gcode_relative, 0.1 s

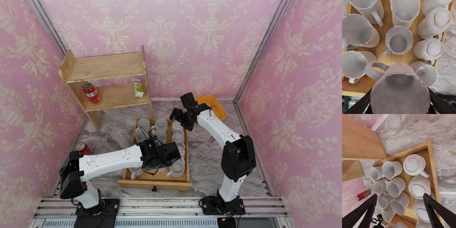R 391 -91 188, 37 39 -84, -25 -83 -50, 94. L 173 9 155, 33 -1 -94, 16 -98 7, 77. Camera -125 -55 890, 63 0 -77, 0 -100 -1

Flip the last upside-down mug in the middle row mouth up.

T1 G91 G1 X0.0 Y0.0 Z0.0 A-0.1 B-0.2 C0.1 S94.8
T2 G91 G1 X0.0 Y0.0 Z0.0 A0.3 B0.0 C0.0 S62.2
